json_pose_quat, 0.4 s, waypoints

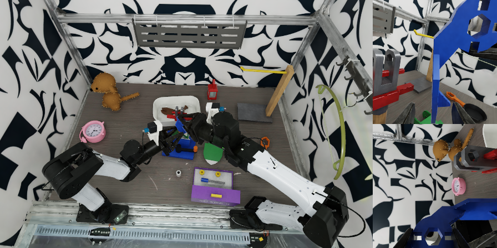R 259 -10 320, 57 78 -25, -5 -27 -96, 39. L 269 12 233, 55 -81 19, -83 -52 18, 41. Camera -169 -36 925, 56 2 -82, 4 -100 0
{"right": {"position": [0.259, -0.010, 0.320], "rotation": [0.570, -0.765, 0.199, -0.225], "gripper": 0.039}, "left": {"position": [0.269, 0.012, 0.233], "rotation": [0.423, 0.585, -0.246, 0.647], "gripper": 0.041}}

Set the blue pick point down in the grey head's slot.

{"right": {"position": [0.258, -0.010, 0.319], "rotation": [0.571, -0.764, 0.198, -0.226], "gripper": 0.000}, "left": {"position": [0.272, 0.010, 0.238], "rotation": [0.425, 0.579, -0.239, 0.654], "gripper": 0.042}}
